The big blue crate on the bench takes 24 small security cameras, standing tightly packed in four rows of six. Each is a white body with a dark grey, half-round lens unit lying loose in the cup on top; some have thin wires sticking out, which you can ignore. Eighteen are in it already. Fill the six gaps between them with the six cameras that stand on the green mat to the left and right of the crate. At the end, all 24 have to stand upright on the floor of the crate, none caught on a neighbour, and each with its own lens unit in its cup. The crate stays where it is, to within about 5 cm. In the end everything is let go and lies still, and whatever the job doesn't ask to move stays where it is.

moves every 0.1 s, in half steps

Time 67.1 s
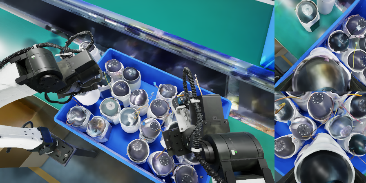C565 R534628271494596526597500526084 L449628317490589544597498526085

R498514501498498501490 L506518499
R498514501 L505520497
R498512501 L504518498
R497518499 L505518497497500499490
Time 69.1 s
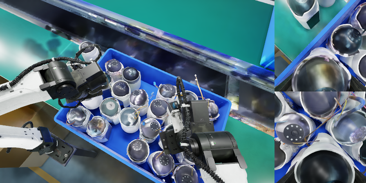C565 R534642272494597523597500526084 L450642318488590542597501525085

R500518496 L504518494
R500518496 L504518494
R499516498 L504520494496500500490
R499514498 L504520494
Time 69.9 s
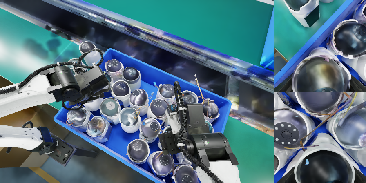C565 R534648272494597523597500526084 L450648318488590542597501525085

R499512498 L502518495
R499512498 L502518495
R499514498 L502522495496500500490
R499516498 L502522495
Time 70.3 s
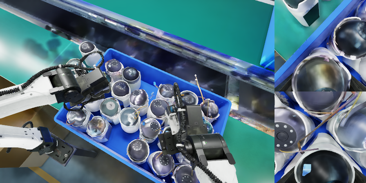C565 R534651272494597523597500526084 L450650318488590542597501525085

R498516496 L502522495
R498518496 L502522495
R499516498 L502522495
R499516498498500501490 L502522495
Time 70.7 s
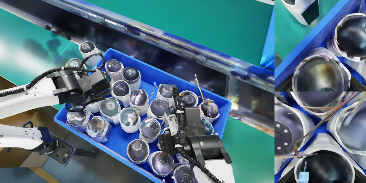C565 R534654272494597523597500526084 L450653318488590541597502525085

R500516500 L502522495496500500490
R499518498 L502522495
R501522497 L500524496
R500522496 L500524496
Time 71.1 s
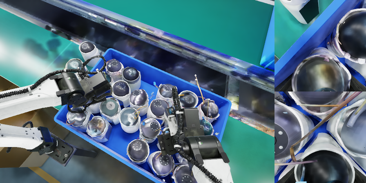C565 R534656272494597523597500526084 L450656318488590541597502525085

R498522496 L500524496496500500490
R499522498 L503522496
R499518498 L500518496
R499518498 L500520496
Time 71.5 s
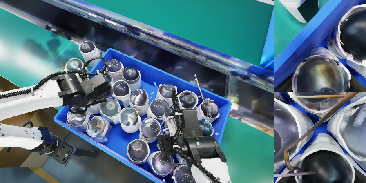C565 R534658272494597523597500526084 L450658318488590541597502525085

R499522498 L500526496
R500500500500500500490 L500500500500500500490
hold
hold
hold
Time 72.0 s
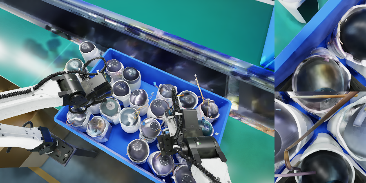C565 R534658272494597523597500526084 L450658318488590541597502525085

R500500500500500500514 L500500500500500500514
R500500500500500500508 L500500500500500500508
R500500500500500500506 L500500500500500500507
R501502493 L500502496
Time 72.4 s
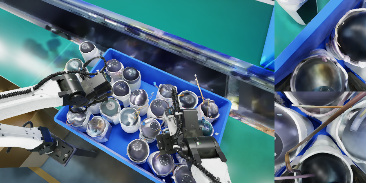C565 R534658273494597525597500526091 L451657319488590543597501525092

R500502491 L499502494
R500504491 L499504494
R500482491 L499476494
R500460491 L499448494
R502426490 L498402505497504499500
R504396494498504501500 L496366515497510499500
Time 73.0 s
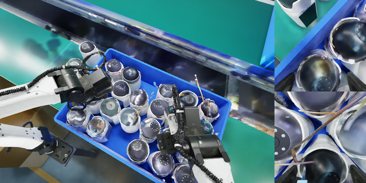C565 R534655273494597524597500526091 L451652320488590543597501525092

R517382479503518501500 L481372558498522501500
R529384459503532501500 L465398590495532504500
R550400437503544501500 L456448616491544509500
R564410430505550502500 L469480630491558509500
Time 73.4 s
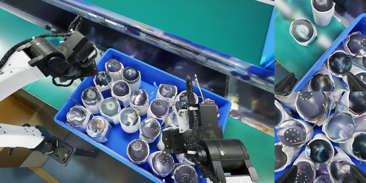C565 R537636271495595531599501513091 L444633338492589546598500519092

R573430425506554499500 L487502641491568504500
R576444426508554498500 L504502653496572497500
R577454428507554497500 L513490662503572492500
R578462427507554497500 L517482667507570488500
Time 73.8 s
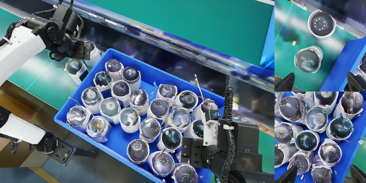C565 R549627262504592538599502486091 L436636362498591540600505495092

R579472425506554495500 L520488650507564488500
R579478425504554494500 L519498633507556488500
R575484425502548495500 L524514597506546488500
R570486429502544495500 L524524575506536488500
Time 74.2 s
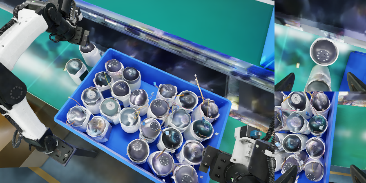C565 R562621253516590541591502460091 L434639381507592539597504475092

R562492435500534496500 L529524553509526487500
R552494442500528496500 L532520545514520487500
R539498453498518496500 L532516540516514486500
R529500459496508497500 L530526535514510487500
